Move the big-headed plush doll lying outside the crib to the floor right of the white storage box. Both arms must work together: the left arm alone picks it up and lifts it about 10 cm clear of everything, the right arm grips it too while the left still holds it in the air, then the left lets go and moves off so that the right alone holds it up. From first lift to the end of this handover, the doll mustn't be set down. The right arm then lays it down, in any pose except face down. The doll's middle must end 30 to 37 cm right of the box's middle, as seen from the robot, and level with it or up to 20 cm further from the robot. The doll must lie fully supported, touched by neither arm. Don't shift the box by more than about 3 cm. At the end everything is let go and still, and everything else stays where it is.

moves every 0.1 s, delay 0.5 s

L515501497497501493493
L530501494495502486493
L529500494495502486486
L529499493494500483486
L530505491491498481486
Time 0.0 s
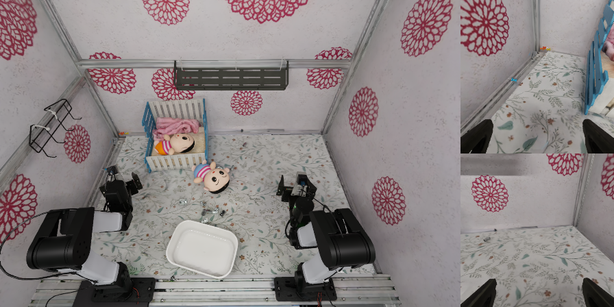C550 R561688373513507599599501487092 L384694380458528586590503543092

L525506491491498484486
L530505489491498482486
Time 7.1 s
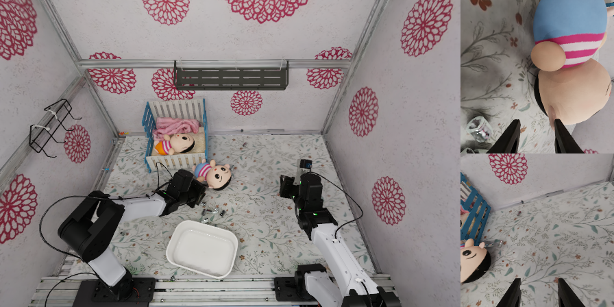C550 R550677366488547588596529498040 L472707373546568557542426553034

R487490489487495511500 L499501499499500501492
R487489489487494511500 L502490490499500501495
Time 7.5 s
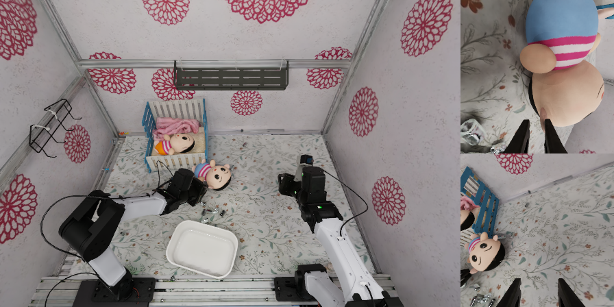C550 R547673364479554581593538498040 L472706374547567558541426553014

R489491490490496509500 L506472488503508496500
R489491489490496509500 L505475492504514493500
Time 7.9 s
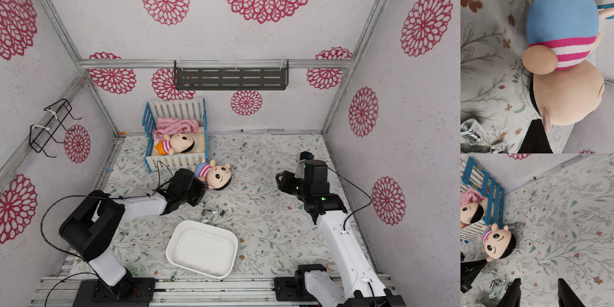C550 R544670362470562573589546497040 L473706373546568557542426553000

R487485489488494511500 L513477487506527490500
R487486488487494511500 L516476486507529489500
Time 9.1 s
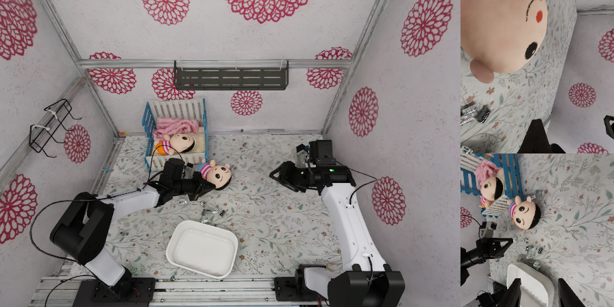C550 R535661356445570546575566490040 L483690366583549527545413522000

R489488486490495509500 L511486487504526490500
R492491489494496507500 L507488487503522491500
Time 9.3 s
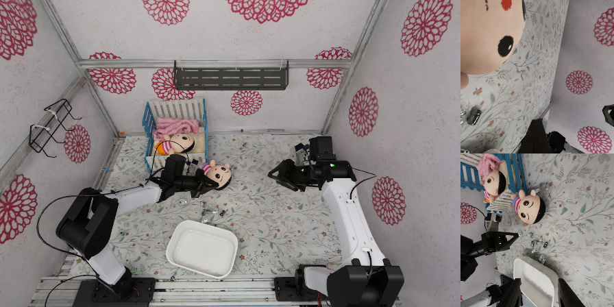C550 R533659355441569541572569487040 L487688366588544518542410513000

R495493492497497504500 L503490487502519493500
R496494494499498503500 L503491488501517493500
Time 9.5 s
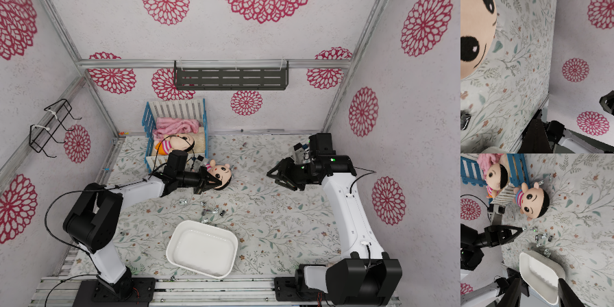C550 R532657354436569535568571484040 L490685366592539508539408504000

R497494496500498503500 L501493490500514494500
R497494497500498503500 L499496490499510495500
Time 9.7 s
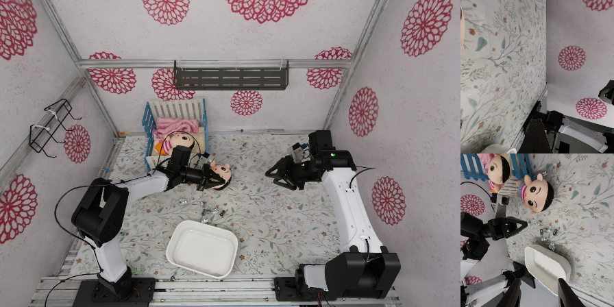C550 R530656352433568530565573481040 L493683366594534497534406497000

R498494497 L497497490498507496500
R499496499 L497497491498505497500
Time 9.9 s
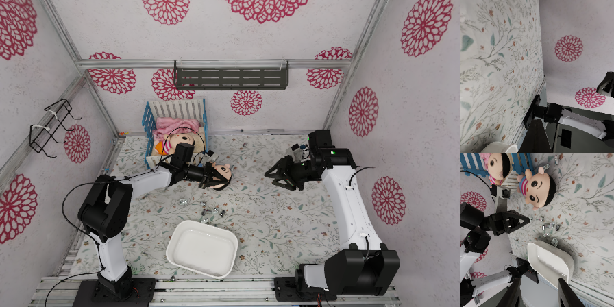C550 R530655351431567527564574480040 L495681365594532489531405492000

L497496493498504497500
L497496494498504497500
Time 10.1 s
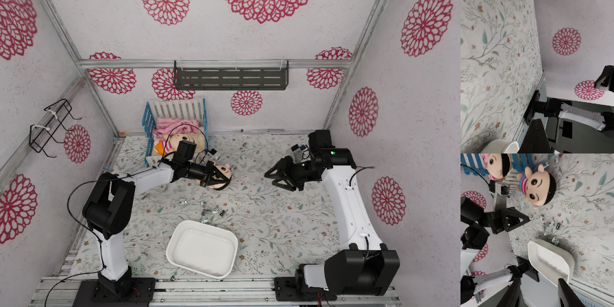C550 R529655351430567526564574479040 L496680365594530483528405488000

L498496495499503497500
L498497498
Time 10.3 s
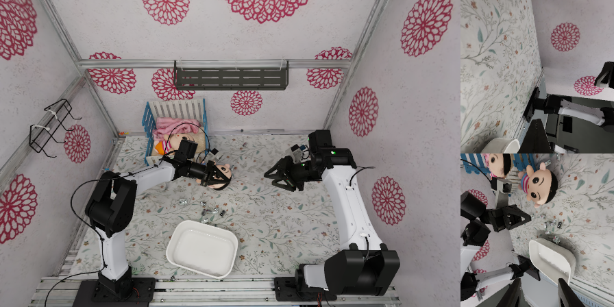C550 R529655350429566526563575480040 L496680365594529480527405487000

L498498500
hold
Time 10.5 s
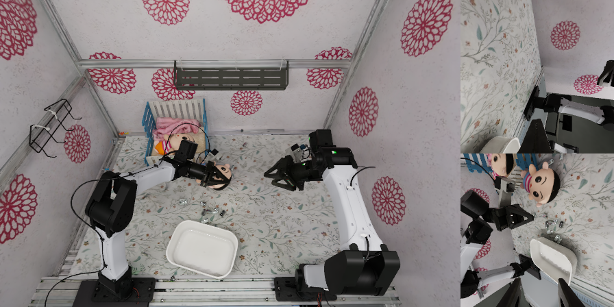C550 R529654350429565525562576480040 L496680364593529479527404487000

hold
hold
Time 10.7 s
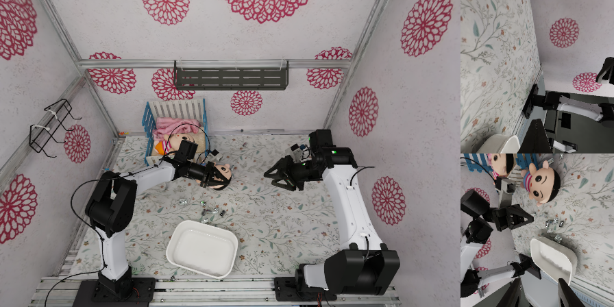C550 R529654350428565525562576480040 L496680363593527477525404488000

hold
hold
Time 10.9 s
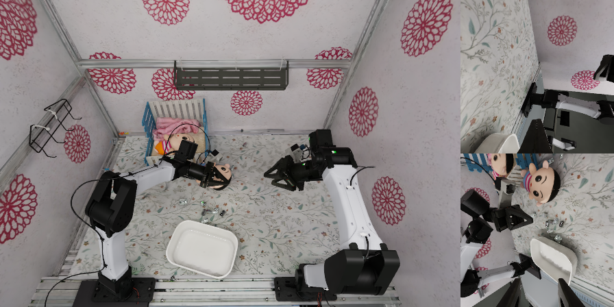C550 R529654350428565525562576480040 L496679362593526476524404488000

L495504500498492503530
L490507500497485506530
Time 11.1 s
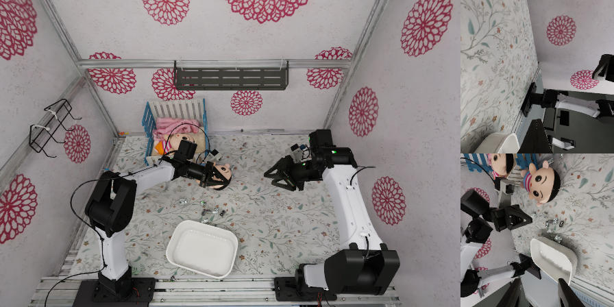C550 R529654350428565525562576480040 L495679363594526476523404488000

L485509500495478508519
L484499505498474508500
L485493511501473508500
L484494514501471508500
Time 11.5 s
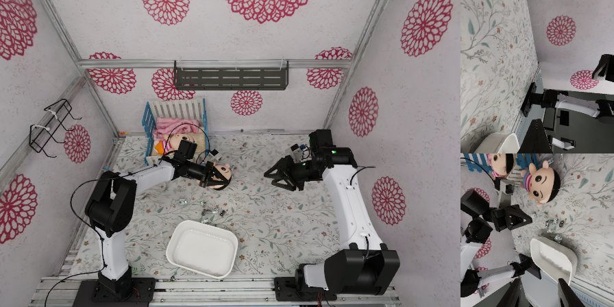C550 R529654350428565525562576480040 L495679363594526476523403488005

L484499514500471508500
L483504512498470509500
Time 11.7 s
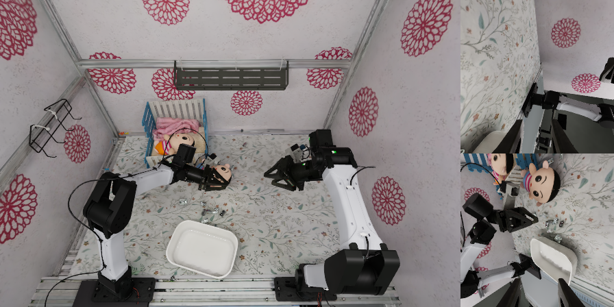C550 R529654350428565525562576480040 L493684361594528480528404495029

L484504512498470509500
L484503512498470509500
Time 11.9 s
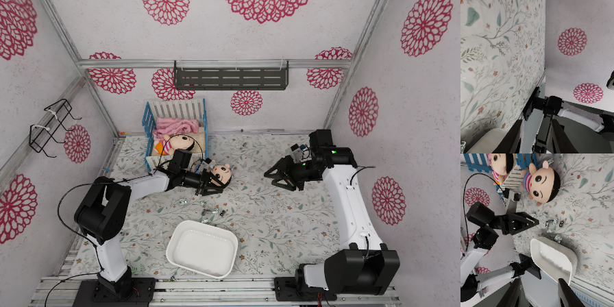C550 R529654350428565525562576480040 L491685360594533488533406501029

L484503511499470509500
L484504511498470509500
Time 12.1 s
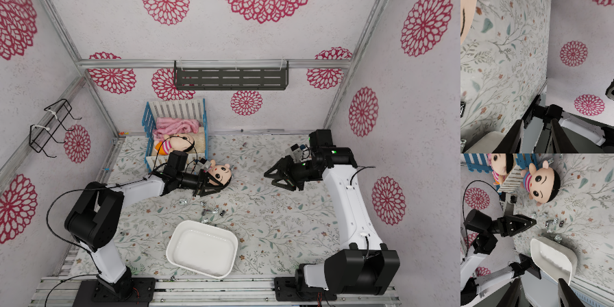C550 R529654350428565525562576480040 L488686361593537499537407506029

L482506512498470509500
L481507513498470509500
